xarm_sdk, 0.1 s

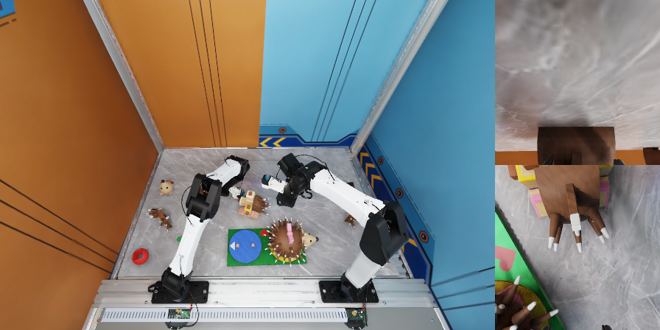R 302 -77 153, 15 26 -95, 90 -44 2, 30. L 428 222 33, 7 64 -76, -99 13 2, 37. Camera -124 56 884, 65 0 -76, 0 -100 -1
right.set_servo_cartesian([302.1, -77.2, 153.0, 178.9, -17.5, 64.5])
right.set_gripper_position(267)
left.set_servo_cartesian([428.1, 222.5, 33.3, 178.6, 40.4, -98.1])
left.set_gripper_position(330)

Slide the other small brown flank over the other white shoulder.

right.set_servo_cartesian([302.2, -77.0, 153.0, 178.9, -17.5, 64.6])
right.set_gripper_position(268)
left.set_servo_cartesian([433.5, 226.6, 40.3, 180.1, 40.1, -97.3])
left.set_gripper_position(323)
